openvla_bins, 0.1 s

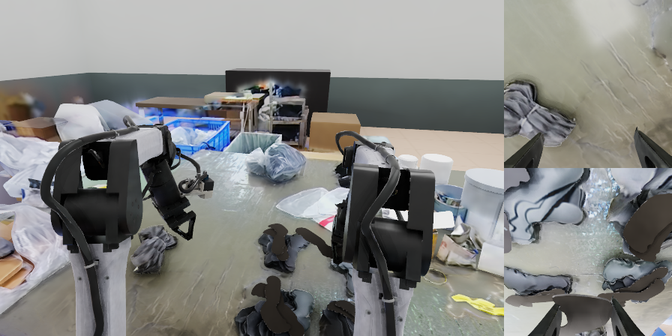R 199 195 683, -20 88 43, -30 37 -88, 43. L -179 145 738, 20 83 51, 57 33 -75, 86. Camera 560, 0 -93 -37

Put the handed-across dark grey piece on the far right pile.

145 130 139 130 143 133 82 115 127 137 124 101 120 255
